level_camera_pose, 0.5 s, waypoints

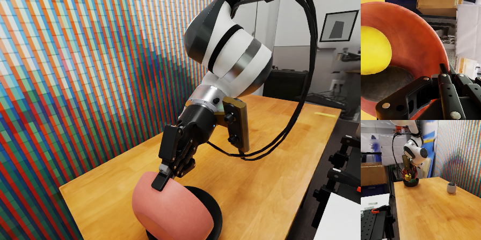R -52 225 222, -52 37 -77, -21 -93 -31, 5. Camera 424, -4 44 90, 100 8 0
R487556305448537423479407469005

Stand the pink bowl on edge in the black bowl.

R490562309447531421482405474000
